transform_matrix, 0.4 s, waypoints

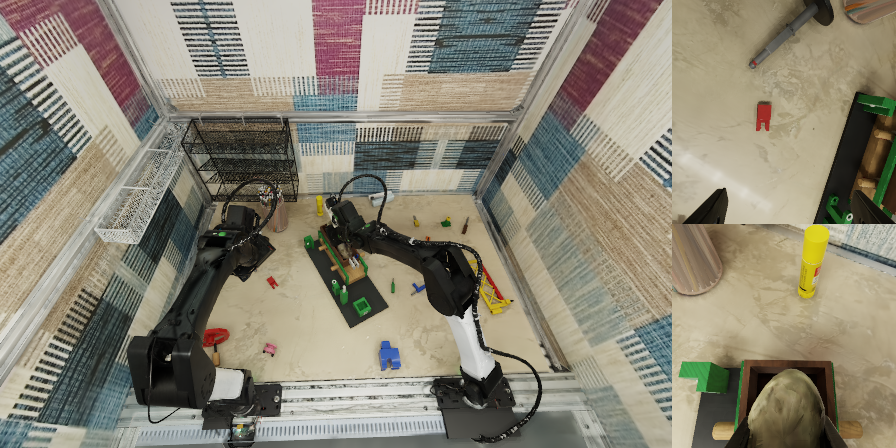R 487 52 112, 64 34 -69, 47 -88 0, 39. L 324 274 187, 39 -4 -92, 64 -70 30, 75. Camera -111 61 889, 62 -2 -78, -3 -100 0
right matrix: 0.605 0.467 0.645 0.487 0.322 -0.884 0.337 0.052 0.728 0.004 -0.686 0.112; gripper: 0.039
left matrix: 0.657 0.644 0.392 0.324 0.711 -0.703 -0.037 0.274 0.252 0.303 -0.919 0.187; gripper: 0.075

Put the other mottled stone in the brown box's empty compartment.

right matrix: 0.606 0.459 0.650 0.486 0.315 -0.889 0.333 0.052 0.731 0.003 -0.683 0.108; gripper: 0.000
left matrix: 0.657 0.643 0.392 0.324 0.710 -0.703 -0.037 0.274 0.252 0.303 -0.919 0.187
